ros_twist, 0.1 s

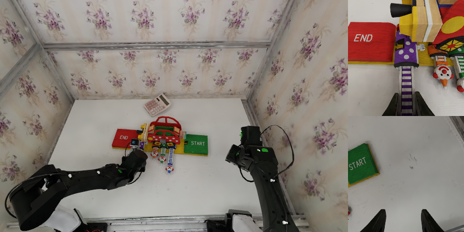R 237 -333 162, 41 -6 -91, -47 -87 -16, 50. L 305 104 60, 76 -6 -65, -9 -100 -1, 22. Camera -126 -59 878, 65 -2 -76, -2 -100 1

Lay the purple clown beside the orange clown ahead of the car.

right_twist: {linear: {x: 0.000, y: 0.000, z: 0.000}, angular: {x: 0.00, y: 0.00, z: 0.00}}
right_gripper: {position: 0.050}
left_twist: {linear: {x: 0.029, y: -0.010, z: -0.004}, angular: {x: 0.00, y: 0.00, z: 0.00}}
left_gripper: {position: 0.000}
